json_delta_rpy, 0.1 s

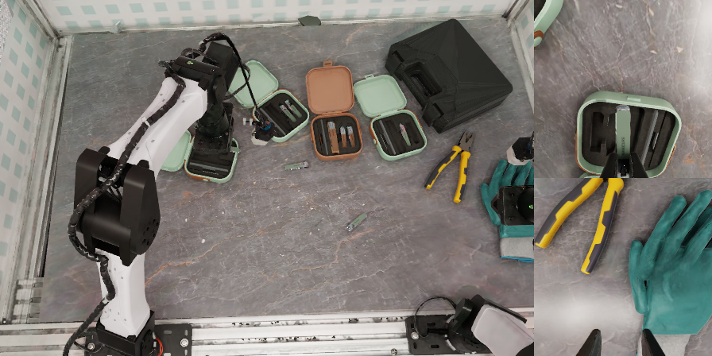R 222 -393 101, 34 1 -94, 0 -100 0, 30. L 380 145 74, 2 -5 -100, -99 12 -3, 10. Camera -20 47 880, 37 1 -93, -3 -100 -2

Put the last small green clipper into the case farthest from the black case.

{"left": {"position": {"x": 1.6, "y": 2.2, "z": -1.1}, "rotation": {"roll": 0.1, "pitch": 0.1, "yaw": -0.3}, "grip": 0.00}}
